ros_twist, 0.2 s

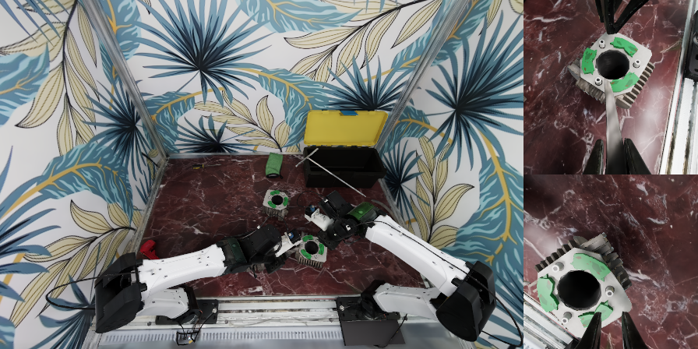R 200 -163 137, 17 16 -97, 69 -73 0, 19. L 147 -24 144, 24 -67 -71, -94 -35 2, 17. Camera -102 69 880, 62 -2 -78, -2 -100 1

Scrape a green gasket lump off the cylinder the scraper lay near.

right_twist: {linear: {x: -0.001, y: 0.012, z: -0.001}, angular: {x: -0.02, y: 0.01, z: 0.05}}
right_gripper: {position: 0.018}
left_twist: {linear: {x: 0.000, y: 0.000, z: 0.000}, angular: {x: 0.00, y: 0.00, z: 0.00}}
left_gripper: {position: 0.000}
